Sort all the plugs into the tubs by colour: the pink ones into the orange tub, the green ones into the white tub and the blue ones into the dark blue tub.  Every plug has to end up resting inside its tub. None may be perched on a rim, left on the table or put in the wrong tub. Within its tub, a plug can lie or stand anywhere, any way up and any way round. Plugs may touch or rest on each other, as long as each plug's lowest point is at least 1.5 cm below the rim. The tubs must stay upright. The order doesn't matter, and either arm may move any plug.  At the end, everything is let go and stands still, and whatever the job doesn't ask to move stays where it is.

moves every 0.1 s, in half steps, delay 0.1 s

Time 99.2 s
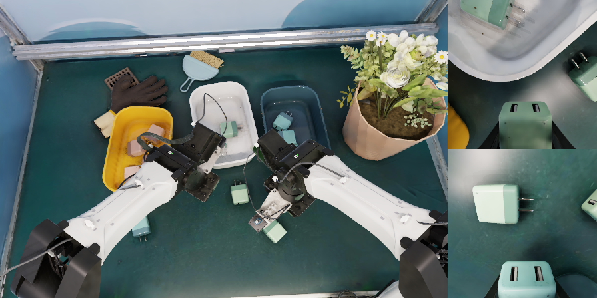C568 R535698293503600497431504572042 L484699306511598519584500446042

R498472506506502504490 L504466506506500494490
R498472506506502504490 L504466504506500494490
R498474506506502504490 L504466506506500494490
R498474506506502504490 L504466504506500494490
R498474506506502504490 L504466506506500494490
R498474506506502504490 L504466506506500494490
R498474506506502504490 L504466504506500494490
R498476504 L504466506506500494490
R500482504 L504464506506500494490
R500492502 L504466504506500494490
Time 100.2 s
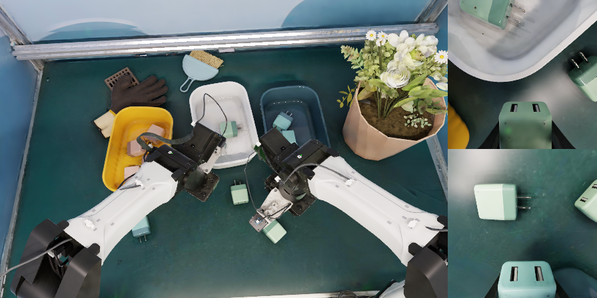C568 R535695293501600499431501572042 L484699306511598519584500446042

L504466506506500494490
L504466504506500494490
L504466506506500494490
L504466506506500494490
L504466506506500494490
L504466504506500494490
L504466506506500494490
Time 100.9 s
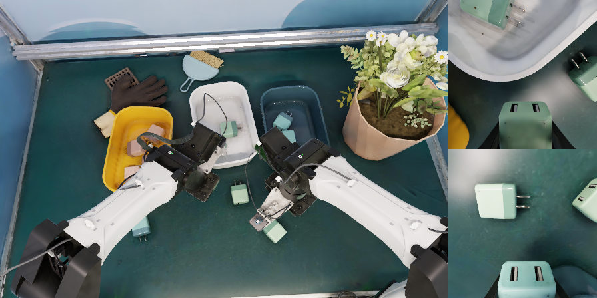C568 R535694293501600500431501572042 L484699306512598519584500446042

L504468504506500496490
L504474504
L504476504
L504476504
R504488506498508500490 L504464510504500496490
R506474510498516500490 L503452516506498496490
R509460520496530500490 L506430534510494494490
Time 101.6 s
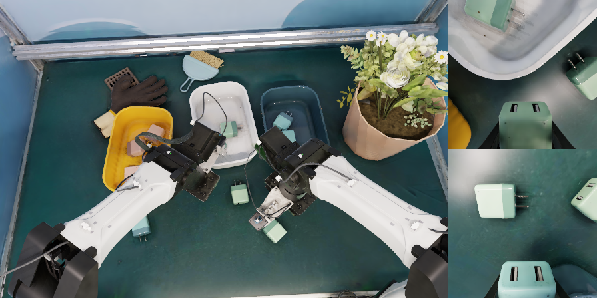C568 R534693294500600500432500574042 L485697306512597520584500446042

R517456525492544498490 L504418546512492495490
R523474525490552498490 L503432562512488495490
R525496521486556495490 L500456574512486495490
R525516515482554495490 L498490582508484498490
R521518517484554495490 L500514588504484500490
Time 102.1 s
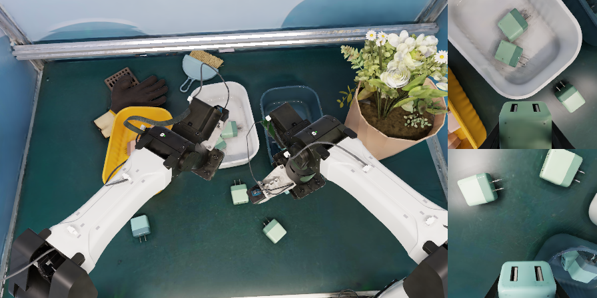C568 R537684301500600501455499589042 L489682317517593531586501450042

R513516515488542499490 L501520572502486500490
R509512514490540500490 L504514574504488498490
R507512514490538500490 L508506582508488496490
R507512516490538500490 L514504591510488496490
R509514516490540500490 L514510593508488496490
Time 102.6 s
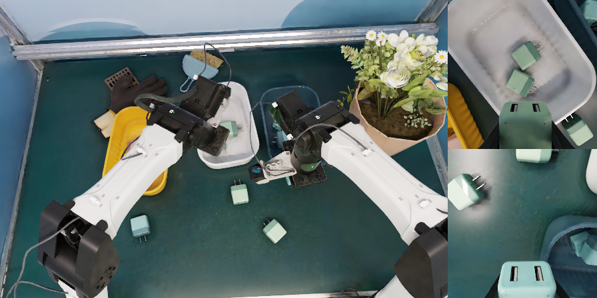C568 R540685305501600497480503598042 L492683332517592536590501456042

R509514516488540499490 L514514593506488498490
R509514516490540500490 L514512591506488498490
R509514518490540500490 L512520589504488498490
R509516518490542500490 L508530584502488500490
R507514518490540500490 L506536578502490500490
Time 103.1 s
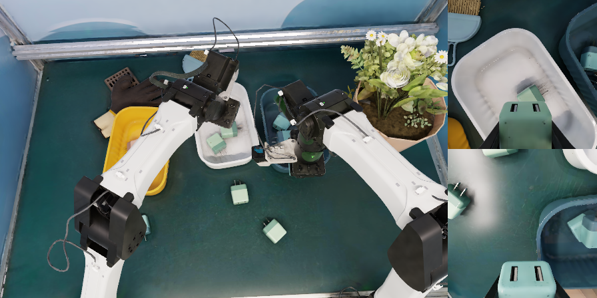C568 R542685310501600495504505600042 L498682350518588543592500460042

R509516518488542499490 L501558566500490502490
R511516519488544499490 L497578556498492502490
R509516516490540500490 L494578546498492502490
R509516516490542498490 L490588534498494502490
R509514518488544497490 L489592527
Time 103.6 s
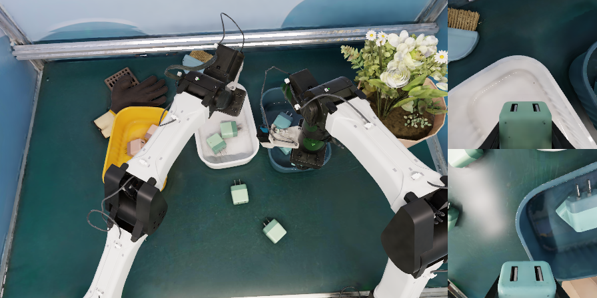C568 R545685315501600492529507595042 L502692360517588544593500464042

R507514518490538498490 L491578526
R511516521488544497490 L493572526506496498490
R513516521488548497490 L493566530508496496490
R515516527488554495490 L493558528506496496490
R517518527488558495490 L491544526506496496490
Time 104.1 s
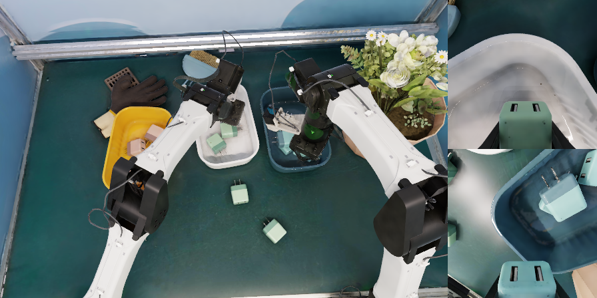C568 R547684321501600490553508584041 L501705361516589544593501464042

R517522525486558495490 L489544515502496500514
R515526523486556495490 L489540512500496500513
R511550517486546495490 L489520512502498500510
R508574508488534497490 L489508512
R504596500490522500490 L488482509502498500500
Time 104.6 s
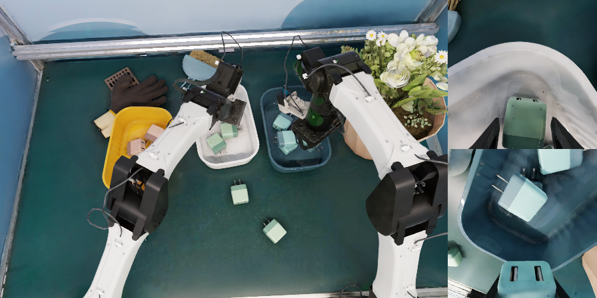C568 R550687326500599487577508563041 L502707362517587546594500465053

R500610500494512500490 L488454509504498498500
R498604506498508502490 L490440510506498498500
R495594514 L490418504508496496510
R493584516 L490398496510494494510
R495574512 L492390492510494494506
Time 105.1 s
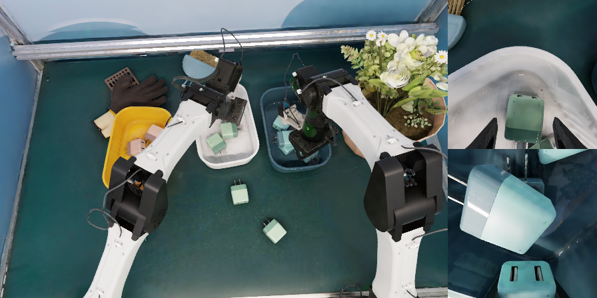C568 R551701325501599483582509557041 L501703362517587546594500465059

R496564508 L497394470512490493500
R498556504 L501414448508486492500
R498548502 L503442444506486494500
R498540498496500502514 L515458443506484492500
R500536496494500502513 L515474441506480490500
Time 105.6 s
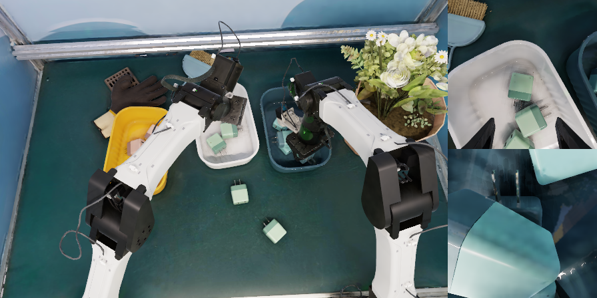C568 R550707327500599486582508557042 L501688353516586549596499471062

R500532496494500502510 L507484438504478492500
R500526496494500502500 L509480436506476490500
R500518496 L511472436507474488500
R500514496 L509472440506476490500
R500498496 L509474436504474490500
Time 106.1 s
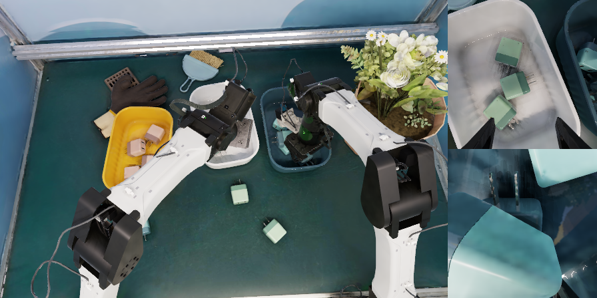C568 R550708327500599485582508557053 L503688336513587548598496481062

R500484496 L507480434502472492500
R500476496 L503486434500474494500
R500462492 L503488428496472498500
R502448490 L498492422494472502500
R502442490 L494496422492472504500
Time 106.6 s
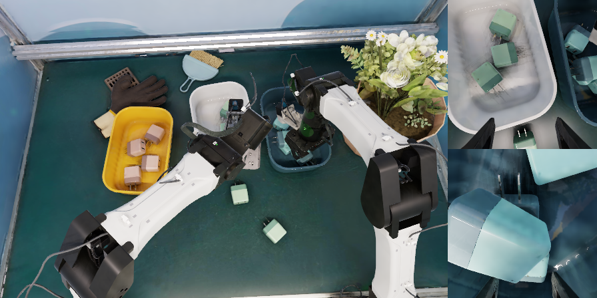C568 R550703327501599485582508557053 L507685322510587548599492493062

R505434482 L490508417490472506500
R507426474 L486518417488470507500
R507430472 L483522429490472508500
R510434466498500504510 L483538439492474510500
R512446461498500504510 L480544455494478510500
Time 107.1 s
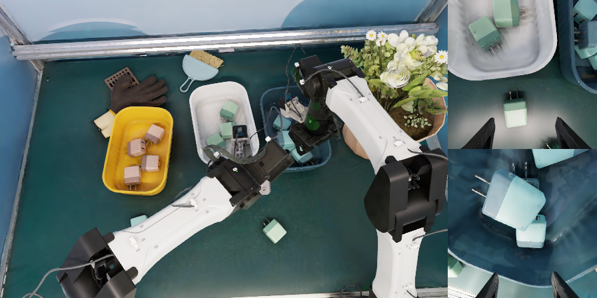C568 R551691325501599484582509557056 L510688306502590543600494507062

R514458459498500502506 L480548465494480510500
R514472463 L481542475496484508500
R512484467 L483542483496488510500
R509492472 L485546489496492510500
R509496474 L486546493498494510500
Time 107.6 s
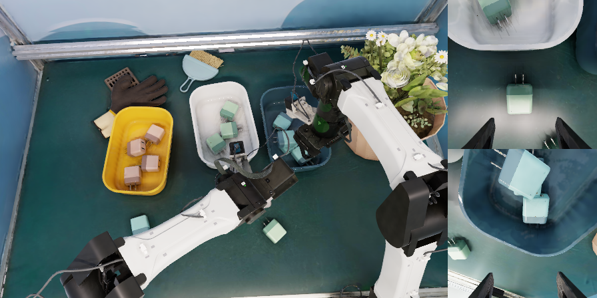C568 R552683320500599485582508557063 L509693299498592539599496516062

R509496476 L486548495497496512500
R509496478 L488546495497496512500
R507496482 L490540498497498512500
R507498484 L488540497498498510500
R507500484 L486540499498498510500
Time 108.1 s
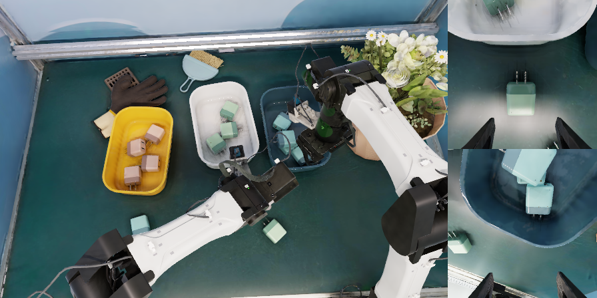C568 R553682317501599484582509557063 L509697298496592538598497517062

R507502486 L486540499498498510500
R504502490 L488536499498498510500
R504502494 L488530499498498510500
R504504496 L486528499498498510500
R504504498 L486526499498498510500
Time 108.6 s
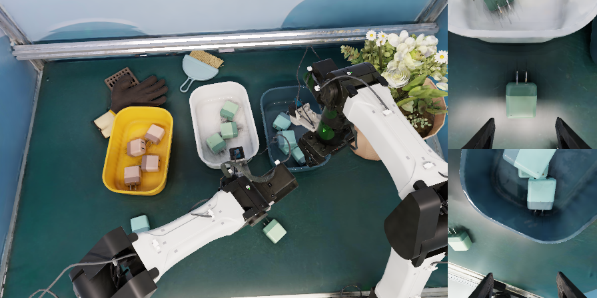C568 R554682315501599483582509557063 L509699298495593538598498518062

R502504498 L486524499498498510500
R502502498 L486524499498500510500
R502502498 L486524499500500510500
R502502498 L486524499500500510500
R502502496 L486524499498500510500
R502502498 L486524499498500510500
L486524499498500510500
L486524499498500510500
L486524499498500510500
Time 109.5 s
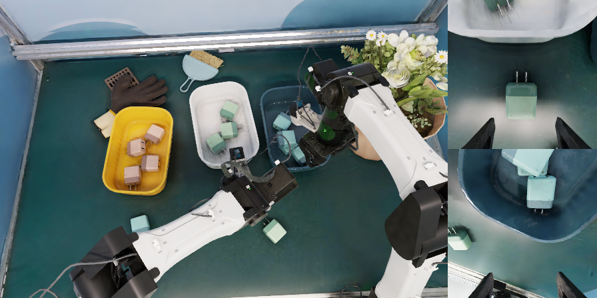C568 R554682315501599483582509556063 L509699298495593538598498518062

L486524499498500510500
L486520499500500510500
L488514499500500506500
L492506500
L496502500
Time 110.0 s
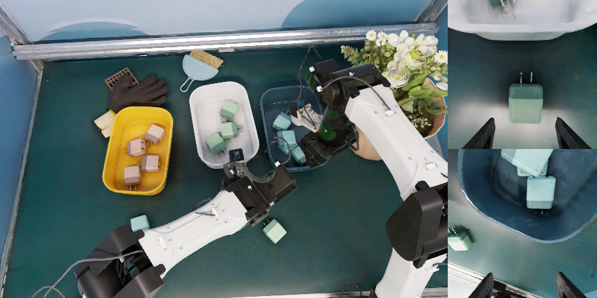C568 R555682315500599483582509556063 L508702298492593537598501518062

hold
hold
L500514508
L501528514500504502500
L503544516
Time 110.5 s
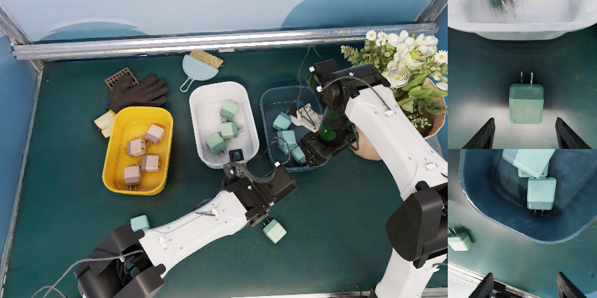C568 R554682315500599483582510557063 L508703298492593537598501518062

L501554518
L499544518
L497532518
L499518518
L499512514
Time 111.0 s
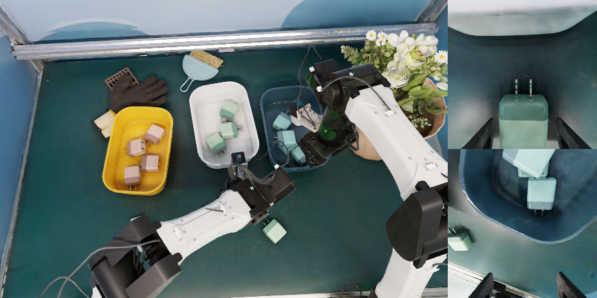C568 R554682315500599483582510557063 L509711300491593536599503516062

L498508510502502498463
L496506508500502500463
L494504506500500500480
L494504506500500500485
L494504506500500500485
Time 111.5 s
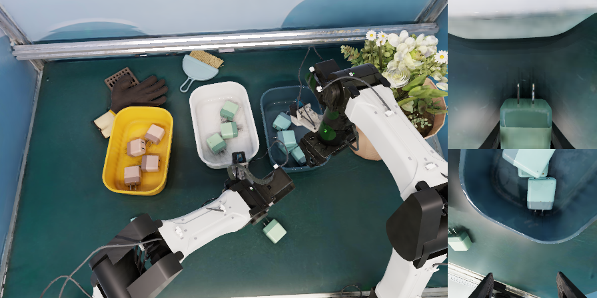C568 R554682315500599483582510557063 L509712301492592538599502515041

L494504506500500500485
L494492506
L494480504
L494454502
L496426498
L498402492
L503384488
L503392488502500494490
L501412488
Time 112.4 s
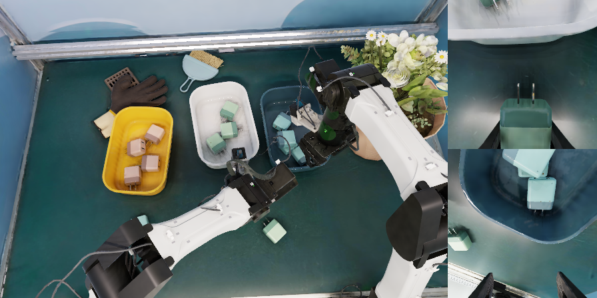C568 R554682315500599483582510557063 L509703300491593537599504515041

L499442488
L496460490
L500464494
L504464498504498494490
L506464498504498492490
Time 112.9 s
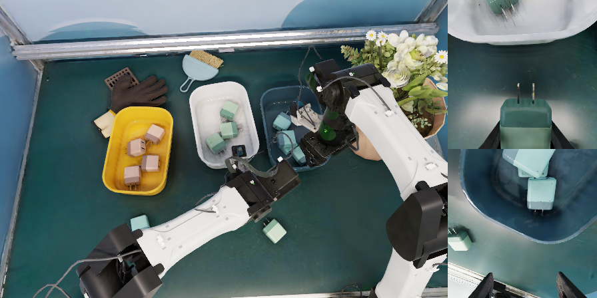C568 R554682315500599483582510557063 L508698299489593535599506515041

L508464500504498492490
L508464500504500492490
L506462500504500492490
L506462500504500492490
L508462500504500492490
L508464500504500492490
L506464500504500492490
L506462500504500492490
L506462500504500492490
L508464500504500492490
L508462500504500492490
L508462500504500492490
L506464500504500492490
L506464500504500492490
L506464500504500492490
L508462500504500492490
L506464500504500492490
L506466500504500492490
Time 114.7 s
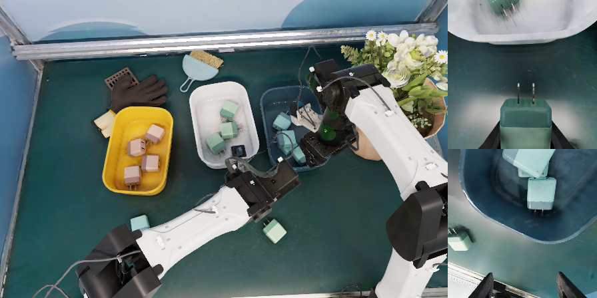C568 R554682315500599483582510557063 L508698299490593536599505516041

L506470500504500494490
L506474500504500494490
L506476500
L506476500
L505464512500500492490
L505452522497500488490
L506438544491502482490
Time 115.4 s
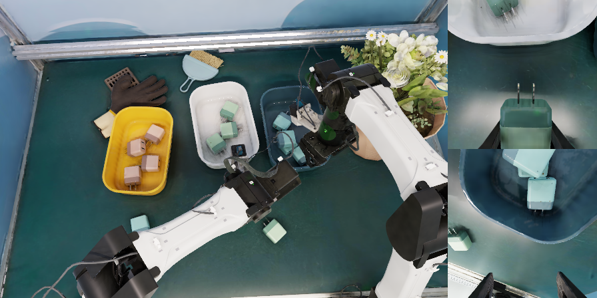C568 R554682315500599483582510557063 L509696299491593536599504515041

L499434562483504477490
L493444564481506479490
L493472566475510481490
L497504560467514480490
L499526554465516482490
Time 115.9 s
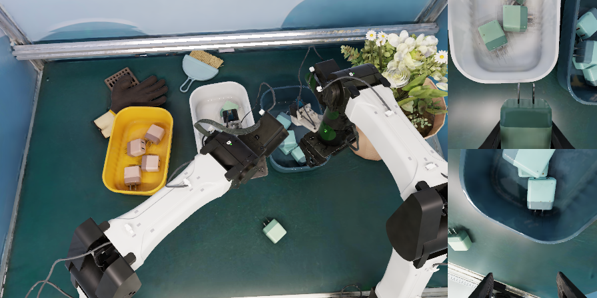C568 R554682315500599483582510557063 L509681313506594533598488517041

L499536560465516480490
L501536560465516476490
L508530544471514479490
L505552530475514481490
L505574518475514483490
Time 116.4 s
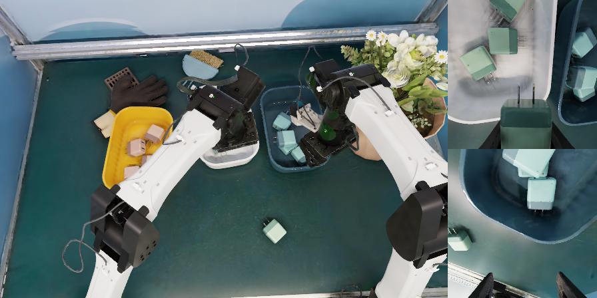C568 R554682315500599483582510557063 L508684328518597518596479516041

L509566512481512487490
L509580514487508489490
L509584512492506490490
L509574512496504490490
L507574512498504490490
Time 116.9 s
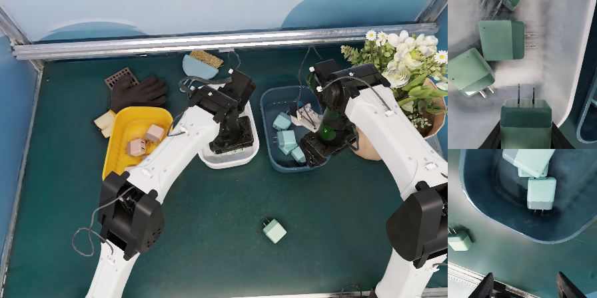C568 R554682315500599483582510557063 L507697329522597507596477514041

L509570518500502490490
L507564516500502492490
L507552514500502492490
L505540512500502492514
L504534508498502494513
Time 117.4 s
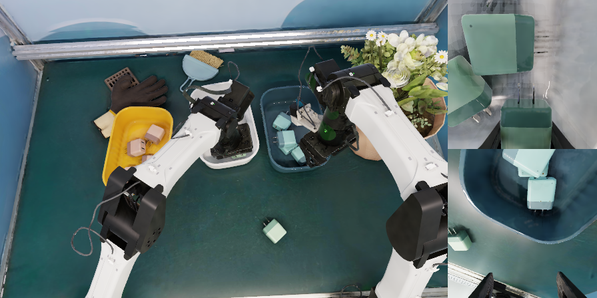C568 R554682315500599483582510557063 L508706329523597508596476514042

L502514506496502494510
L502498506496502496500
L502468504496502496500
L500442504496502496500
L498442502494502496500
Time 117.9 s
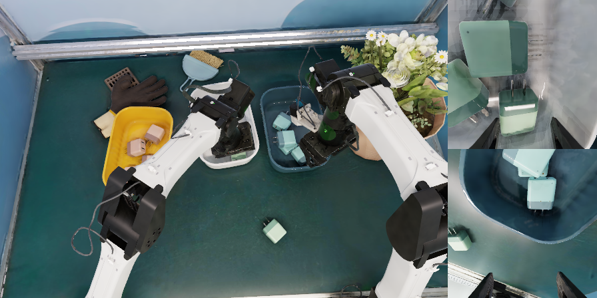C568 R554682315500599483582510557063 L509703331525596510596474513053

L486440493492502500540
L475440485490502502540
L469442482488502503521
R498502496 L447452479490502506500
R494502492 L427460476492502506500
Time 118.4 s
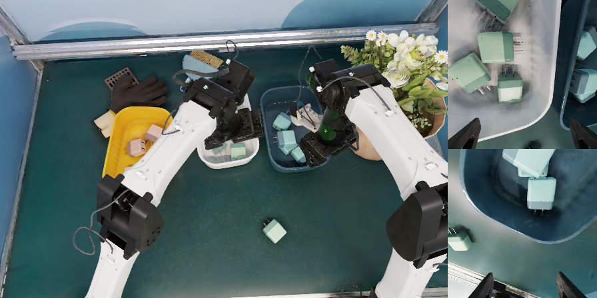C568 R554682315500599483582510557063 L508687331525596512596473513092

R494500492 L421474472490502508500
R487498485504498502500 L415472474496502506500
R481498481 L415472478502502504500
R475500477506498502500 L415482478
R465500474510496502500 L416486488506502502500
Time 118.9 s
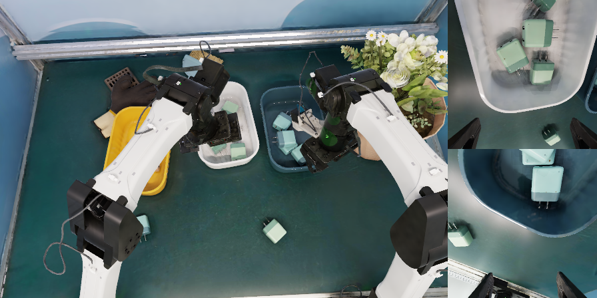C568 R555682311500598482582510557063 L492683325519598505597480515092

R460502468510496502500 L416490494508504502500
R460502468510496502500 L420492494508504504500
R458500468512496503500 L418492492508504504500
R458502468512496503500 L416490490508504504500
R458502466512498503500 L418492490508504504500
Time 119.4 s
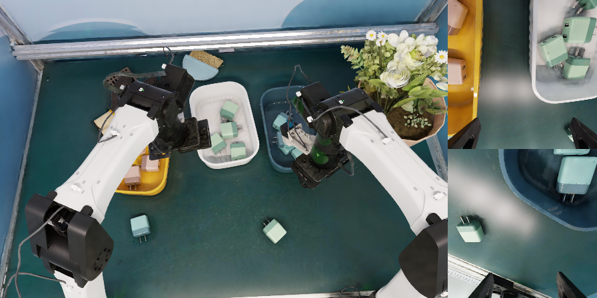C568 R549682302501599485579508560063 L475683321515599506598485516092

R456504466512498503500 L416492490508504504500
R458504466512498503500 L414494488508506504500
R460506468512498503500 L416494488506506504500
R460510468512498503500 L415494486506506504500
R458516466512498503500 L417494486506506506500
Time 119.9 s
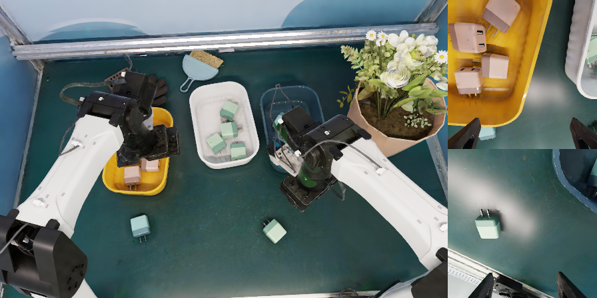C568 R542682292501599489577506564063 L458682317510599508598489516092

R458520468512498503500 L419496484506506506500
R459528472512500503500 L417496484506506506500
R461534476512500503500 L415498484506506506500
R463536480512502503500 L417498484504506506500
R465540484512500503500 L417498484504506506500
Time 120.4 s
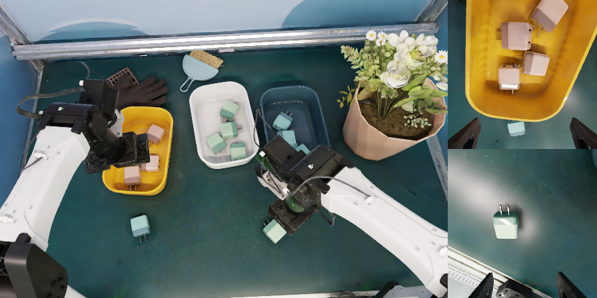C568 R536686282502600492574504567063 L440681313505599509598493516092

R466544490514502505500 L415498484504506506500
R468544492512502505500 L417500482504506506500
R470542499512502505500 L417498482506506506500
R472536505512500507500 L423498482506508506500
R476532507510500504500 L431498485506508506500
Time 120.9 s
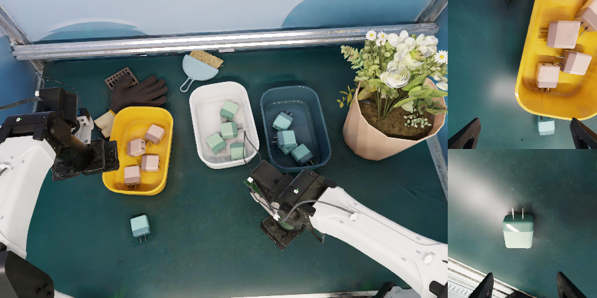C568 R533694276502600494574502567063 L423681309500600510599498517092

R480524509510500504500 L448498491504508504500
R479520511508500504500 L458500494504506502500
R484522509506500502500 L464500494504506502500
R486520509 L466500494504504500500
R488520507 L470500495
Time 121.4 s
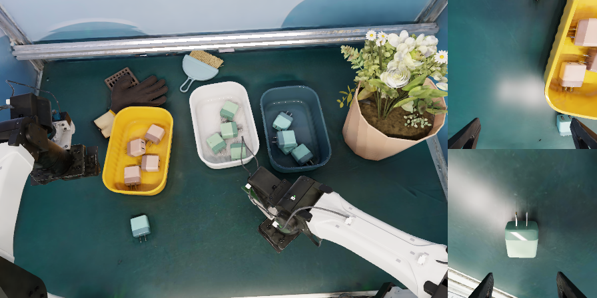C568 R532698276501600496574502567063 L413681306497599510599501515092

R488520507 L476498497504504500500
R490522506 L480498497
R490522506 L482498497
R492522506 L480500497
R492522506 L480500497504502500500
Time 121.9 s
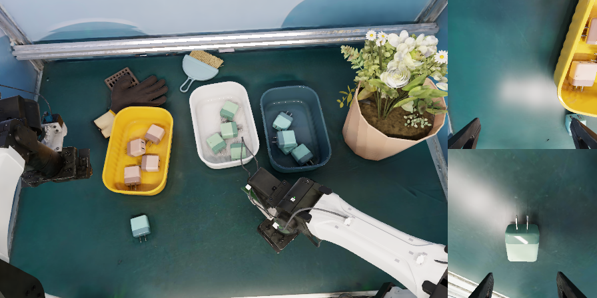C568 R531699276500600497574502567063 L409681305496599510599502515092

R492522506 L486500499
R492520506 L492500500
R492518506 L496498502
R492516506 L496498502
R492516504
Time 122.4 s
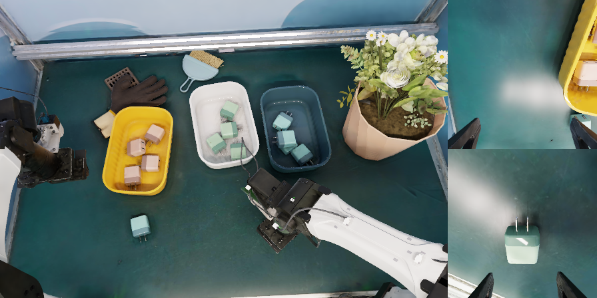C568 R531699276500600497574502567063 L407681305495599510599503514092

R494514504
R494510504
R494510504
R496510504
R496510504
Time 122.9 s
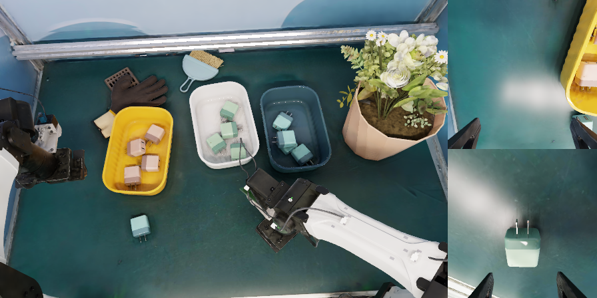C568 R531700276500600497574502567063 L406681305495599511599503514092

R496510502
R496510502
R496510502
R496510504
R494508504
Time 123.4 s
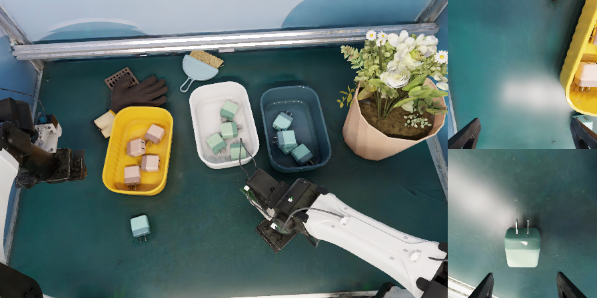C568 R531700276500600497574502567063 L406681305495599512599503514092

R496508502
R496506502
R496506502
R496506502
R496506502
R496506502
R498506502
R498506502
R498506502
R498506502
R494522504
R490540504
R492554504
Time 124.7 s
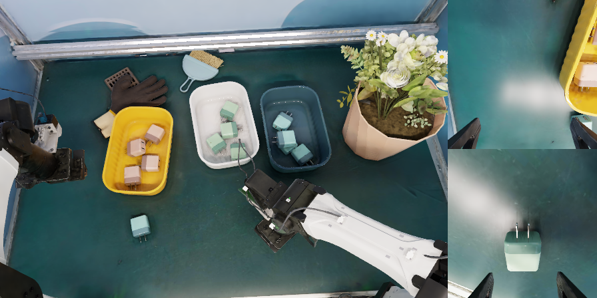C568 R530702277501600497574501567063 L406681305496599512599503514092

R490558504
R490546508
R488534509506502504500
R488520509506502506500
R490514508504500504500
